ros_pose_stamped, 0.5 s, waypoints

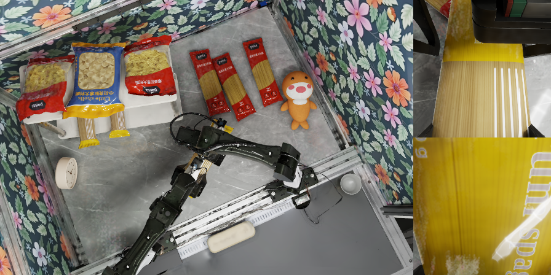R 241 -39 171, 2 1 -100, -81 -58 -2, 94. L 189 30 179, 42 -56 -71, -81 -59 -1, 73. Camera 51 44 1524, 17 -7 -98, -41 -91 0
right_pose: {position: {x: 0.2414, y: -0.0390, z: 0.1715}, orientation: {x: -0.890, y: 0.456, z: -0.006, w: 0.008}}
right_gripper: {position: 0.0936}
left_pose: {position: {x: 0.1894, y: 0.0298, z: 0.1794}, orientation: {x: 0.824, y: -0.422, z: 0.340, w: 0.168}}
left_gripper: {position: 0.0728}

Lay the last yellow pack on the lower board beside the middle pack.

right_pose: {position: {x: 0.2342, y: -0.0450, z: 0.2022}, orientation: {x: -0.896, y: 0.442, z: 0.001, w: 0.038}}
right_gripper: {position: 0.0946}
left_pose: {position: {x: 0.2000, y: 0.0560, z: 0.1711}, orientation: {x: 0.841, y: -0.385, z: 0.352, w: 0.145}}
left_gripper: {position: 0.0516}
